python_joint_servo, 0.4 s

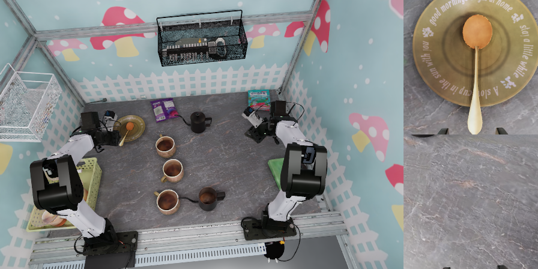R joints -11 96 64 -32 -29 -45, 395 -295 112, 46 41 -79, 66 -75 0, 36. L joints 6 101 66 -21 11 17, 440 321 93, 56 -12 -82, -24 -97 -1, 35. Camera -137 -48 933, 55 -3 -84, -8 -100 -2
right.servo_j([-0.187, 1.679, 1.125, -0.556, -0.510, -0.777])
right.gripper.move(0.036)
left.servo_j([0.100, 1.766, 1.150, -0.364, 0.183, 0.293])
left.gripper.move(0.035)

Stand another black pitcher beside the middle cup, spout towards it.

right.servo_j([-0.046, 1.913, 1.451, -0.719, -0.584, -0.926])
left.gripper.move(0.036)
